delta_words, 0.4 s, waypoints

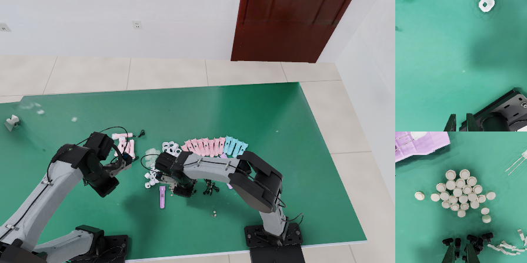R -44 875 270, 0 100 1, 25 0 97, 14. L -302 754 237, 0 100 -1, 75 -1 -66, 12. Camera 900, 0 85 52, 100 0 0

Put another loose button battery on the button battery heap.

R right 58 up 25 near 41 tipnear 1 cw 31 tipleft 5 open 1 L right 0 tipaway 0 close 1
